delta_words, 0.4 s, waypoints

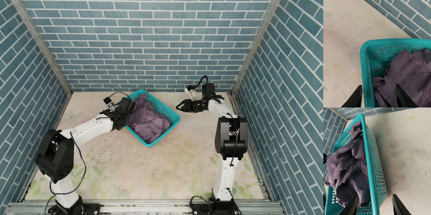R 115 741 625, -76 57 32, 65 63 42, 51. L -219 735 569, -27 66 70, 78 -28 57, 50. Camera 880, 1 76 65, 100 -1 0

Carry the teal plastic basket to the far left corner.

R left 27 down 38 near 25 tipnear 1 ccw 8 tipleft 4 open 1 L left 10 down 41 near 1 tipaway 1 ccw 9 tipleft 4 open 1
